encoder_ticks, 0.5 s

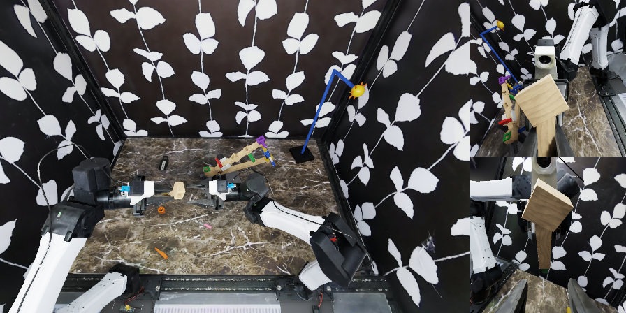R joints 44 87 51 58 -55 -4, 191 75 342, -19 96 22, 93 10 35, 43. L joints -12 51 70 -47 64 48, 166 116 385, 19 -96 -21, -93 -11 -35, 15. Camera -118 -48 892, 64 -1 -77, 0 -100 1
2551,3042,2623,2707,1423,2001,43,1909,2633,2842,1513,2777,2591,15

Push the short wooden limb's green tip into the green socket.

2558,3021,2617,2652,1448,1977,43,1907,2633,2842,1513,2776,2591,0
